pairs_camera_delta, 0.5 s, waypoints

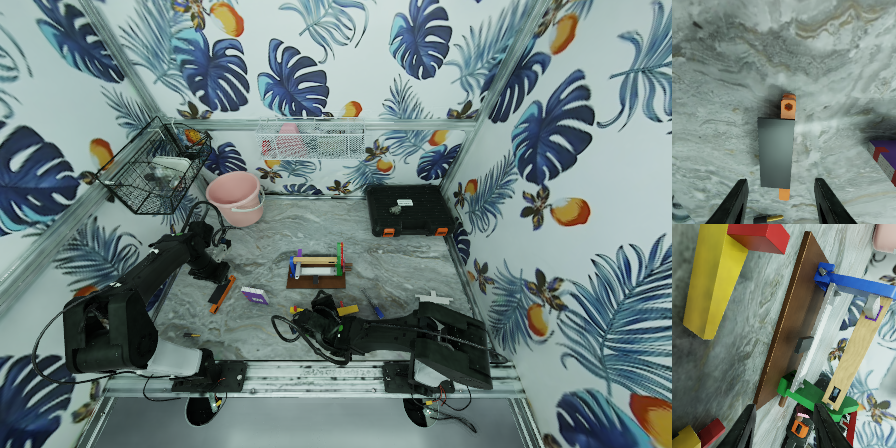R -43 251 743, -19 -27 95, -30 -90 -31, 42. L -407 188 766, -6 57 82, 98 20 -7, 48. Camera 808, 0 -63 -78

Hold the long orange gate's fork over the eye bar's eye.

R: position x=+0 y=+0 z=+0 grip=+1 | L: position x=-10 y=+18 z=+10 rotation rx=-3.7 ry=+3.7 rz=+0.0 grip=+1
